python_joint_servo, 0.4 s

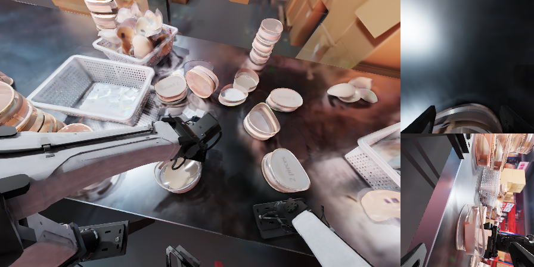R joints 123 121 64 -38 74 3, -42 54 67, 82 50 -28, 23 16 96, 93. L joints -56 112 75 -40 -11 -37, 249 -10 43, 28 -8 -96, -31 -95 -1, 74. Camera 59 10 530, 47 -12 -87, -12 -99 7
right.servo_j([2.142, 2.106, 1.117, -0.667, 1.287, 0.061])
right.gripper.move(0.093)
left.servo_j([-0.984, 1.949, 1.304, -0.700, -0.186, -0.654])
left.gripper.move(0.074)

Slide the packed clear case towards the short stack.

right.gripper.move(0.095)
left.servo_j([-1.089, 1.797, 1.108, -0.711, -0.204, -0.833])
